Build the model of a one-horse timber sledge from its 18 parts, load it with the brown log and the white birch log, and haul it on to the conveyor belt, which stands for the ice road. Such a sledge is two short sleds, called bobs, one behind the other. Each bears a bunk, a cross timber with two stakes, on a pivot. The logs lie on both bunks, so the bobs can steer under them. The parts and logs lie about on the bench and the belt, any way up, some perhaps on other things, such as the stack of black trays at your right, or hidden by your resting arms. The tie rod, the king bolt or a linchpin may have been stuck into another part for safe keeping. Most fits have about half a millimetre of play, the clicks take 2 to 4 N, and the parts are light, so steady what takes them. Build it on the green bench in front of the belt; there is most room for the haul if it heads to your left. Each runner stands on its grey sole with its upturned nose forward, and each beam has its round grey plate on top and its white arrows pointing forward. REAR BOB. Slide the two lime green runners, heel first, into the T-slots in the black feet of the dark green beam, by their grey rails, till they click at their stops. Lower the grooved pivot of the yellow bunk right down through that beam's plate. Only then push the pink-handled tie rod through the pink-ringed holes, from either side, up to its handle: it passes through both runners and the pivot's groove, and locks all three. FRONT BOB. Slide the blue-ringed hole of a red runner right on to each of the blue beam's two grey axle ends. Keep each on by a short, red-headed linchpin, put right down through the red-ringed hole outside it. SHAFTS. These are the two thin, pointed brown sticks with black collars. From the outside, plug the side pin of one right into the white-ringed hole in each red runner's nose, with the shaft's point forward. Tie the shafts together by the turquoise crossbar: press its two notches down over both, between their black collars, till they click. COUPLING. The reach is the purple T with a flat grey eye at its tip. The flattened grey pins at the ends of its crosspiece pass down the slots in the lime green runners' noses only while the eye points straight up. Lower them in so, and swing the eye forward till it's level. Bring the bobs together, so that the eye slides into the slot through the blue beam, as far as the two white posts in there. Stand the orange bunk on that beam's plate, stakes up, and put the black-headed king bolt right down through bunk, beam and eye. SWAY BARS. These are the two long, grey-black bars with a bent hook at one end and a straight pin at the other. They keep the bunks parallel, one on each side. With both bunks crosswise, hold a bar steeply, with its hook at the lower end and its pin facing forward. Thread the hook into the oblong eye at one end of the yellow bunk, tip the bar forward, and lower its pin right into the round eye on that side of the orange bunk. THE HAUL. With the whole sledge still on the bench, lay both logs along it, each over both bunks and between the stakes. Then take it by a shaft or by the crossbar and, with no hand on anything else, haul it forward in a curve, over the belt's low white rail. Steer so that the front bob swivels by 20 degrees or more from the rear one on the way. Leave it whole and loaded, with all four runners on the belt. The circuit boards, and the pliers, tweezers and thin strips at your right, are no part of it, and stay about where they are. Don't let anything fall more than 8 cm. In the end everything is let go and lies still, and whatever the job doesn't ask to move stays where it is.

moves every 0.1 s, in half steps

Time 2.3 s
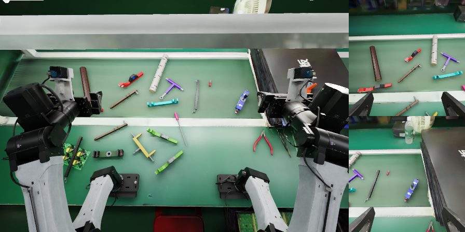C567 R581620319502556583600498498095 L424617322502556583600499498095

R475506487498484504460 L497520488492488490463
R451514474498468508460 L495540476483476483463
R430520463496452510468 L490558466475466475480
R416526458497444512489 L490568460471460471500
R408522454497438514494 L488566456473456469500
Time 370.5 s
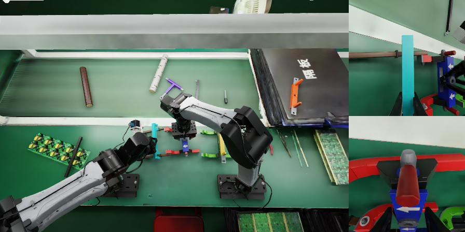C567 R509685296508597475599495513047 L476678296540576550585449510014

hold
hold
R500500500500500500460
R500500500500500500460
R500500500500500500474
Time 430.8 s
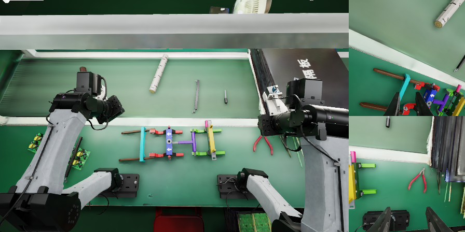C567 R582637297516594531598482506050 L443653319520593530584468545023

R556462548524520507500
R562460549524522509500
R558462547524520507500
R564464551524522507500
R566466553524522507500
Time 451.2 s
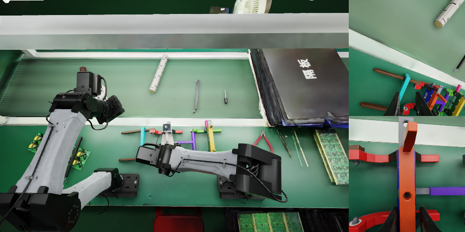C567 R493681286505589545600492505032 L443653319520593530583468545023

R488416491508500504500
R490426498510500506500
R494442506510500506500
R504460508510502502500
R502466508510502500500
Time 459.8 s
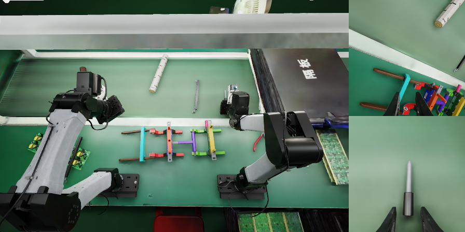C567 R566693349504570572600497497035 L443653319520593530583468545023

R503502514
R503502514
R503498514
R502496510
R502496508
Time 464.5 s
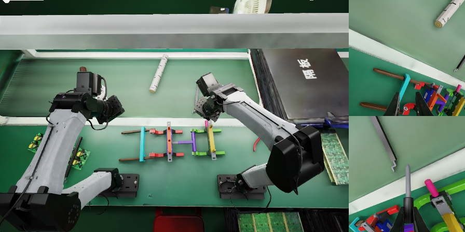C567 R528671320488598514585517450013 L443653319520593530583468545023

R447476442461522518490
R454482450467518514490
R450478446463518518490
R447476440459520518490
R456480450465516516490
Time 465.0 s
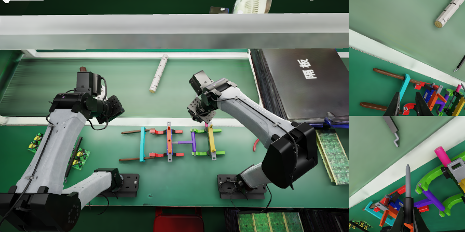C567 R517666313478598499577517439013 L443653319520593530583468545023

R448474446465518516490
R443472442461520518490
R454478452467516514490
R450474448463518518490
R446472446459520518490
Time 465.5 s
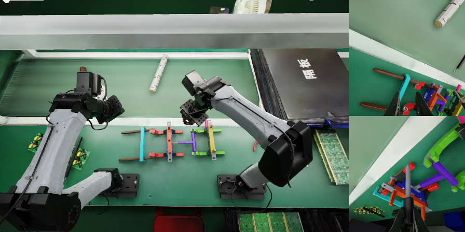C567 R507661307467594487569514429013 L443653319520593530583468545023

R454474454465516516490
R444470452463518518490
R444470450461518518490
R450474456467516516490
R452474458469514515490
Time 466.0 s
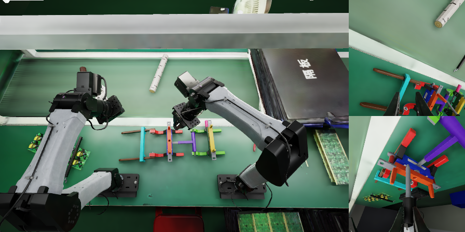C567 R496657299456586475560508421013 L443653319520593530583468545023

R454476466475512515490
R457478470477510517490
R461480474481506515490
R473490477482504511490
R483502477484504507490
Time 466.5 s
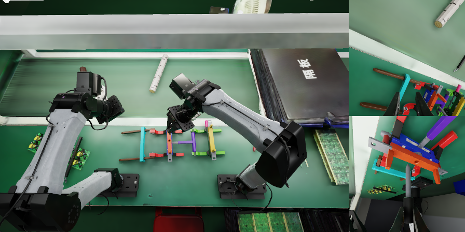C567 R490654296449581470556505417013 L443653319520593530583468545023

R491508476484502505490
R495516476484502503490
R497516474486500501490
R497516474486500501490
R497512478488498501490
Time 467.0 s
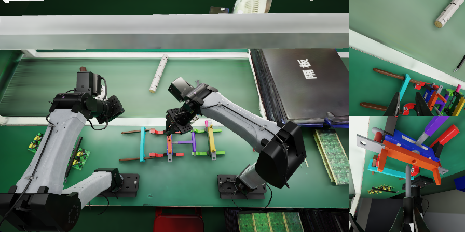C567 R488656294448579468554502416013 L443653319520593530583468545023

R499508482488498501490
R501504486490498500490
R501504486490498500490
R501504486490498500490
R501504486490498500490
R503506486492500500490
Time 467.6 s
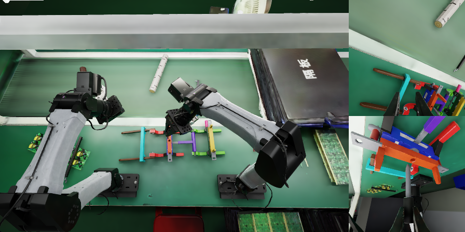C567 R488656293447578466555501416013 L443653319520593530583468545023

R504504490494500500490
R504504494
R500498498
hold
hold
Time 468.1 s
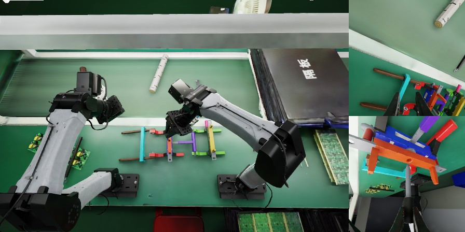C567 R488657292447577464555499416013 L443653319520593530583468545023

hold
R504500502502498504490
R506500502504496510490
R510502502502496510490
R510498502504496510490
R512496505506498508490
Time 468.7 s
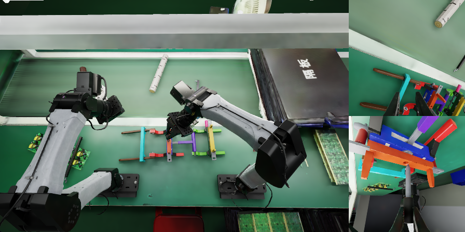C567 R489658291445575462556499417013 L443653319520593530583468545023

R510496504506498504490
R508496504506498502490
R506496506506498502490
R506496506506498502490
R506496506
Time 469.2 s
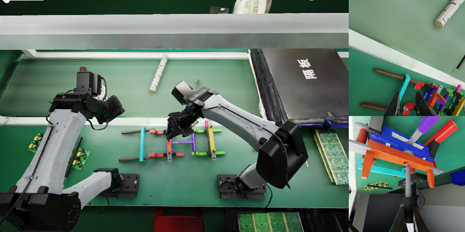C567 R489658291445574462557501418013 L443653319520593530583468545023

R506496504
R504496504
R502496502
hold
hold
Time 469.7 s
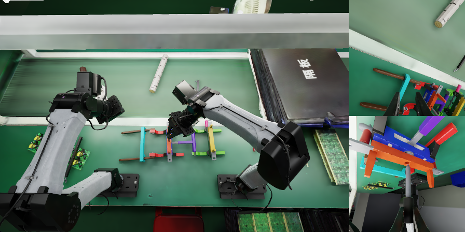C567 R490658291444575463557502418013 L443653319520593530583468545023

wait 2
R498502502500502498490
R498504504500502496490
R496506504
R494506502
R492506500
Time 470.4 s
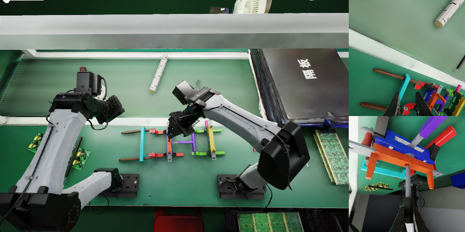C567 R490658291445576464557503418013 L443653319520593530583468545023

R490506498
R490506498
R490508498
R490508498
R492510500
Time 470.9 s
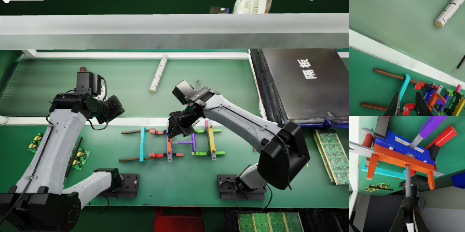C567 R490658292445576465556502417013 L443653319520593530583468545023

R494512500
R496514502
R498518500
R498522498
R496522498
R494516498
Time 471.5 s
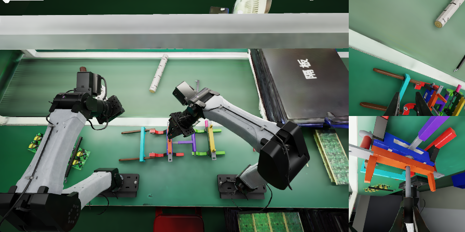C567 R490659291445576465556502417013 L443653319520593530583468545023

R494512500
R496512500
R496512500
R496512498
R496512500
R498512500
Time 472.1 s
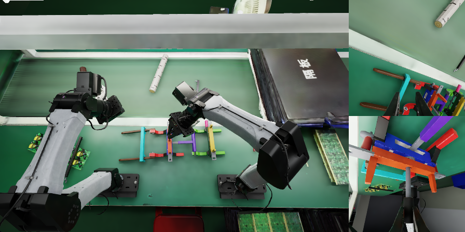C567 R490660292445576465556502417013 L443653319520593530583468545023

R498508500
hold
hold
hold
R496506500500500502490
R494514504502500504490
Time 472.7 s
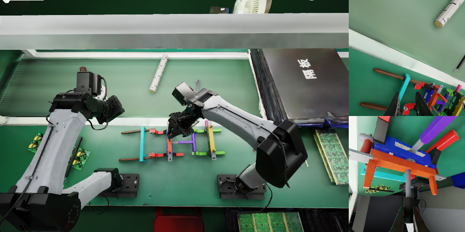C567 R490662292445576464556502417013 L443653319520593530583468545023

R494520504
R494522502
R494520504
R496522504
R496522504502498504490
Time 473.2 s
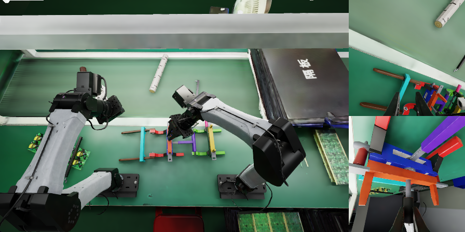C567 R490666292445575464556502417013 L443653319520593530583468545023

R496522504
R496524506
R498528506504500502490
R502534504
R504528504504500498490
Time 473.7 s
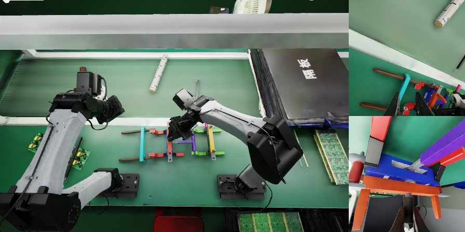C567 R490671291444575464556502417013 L443653319520593530583468545023

R506524504
R508522504502500494490
R510520500
R510520500500500494490
R506512500500500498490
R500502502500500502490
R502504502
R502504502
R502504502
R502504502
R502504502
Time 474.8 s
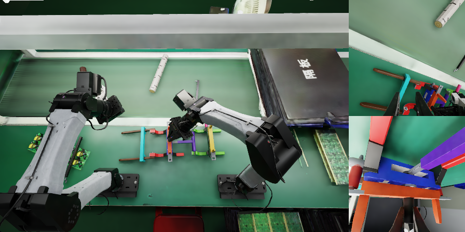C567 R490672292444575464556502417013 L443653319520593530583468545023

R500504500
R500504500
R500504502
R500504502
R500504502
R502504502
R500504502
hold
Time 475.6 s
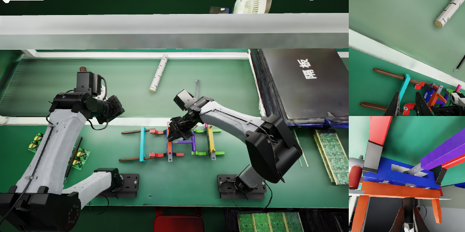C567 R490672292443574464556502417013 L443653319520593530583468545023

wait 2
R504504494500498496516
R509504488496496494516
R518488491496496494514
R522462497496498496500
R520442509498500500500
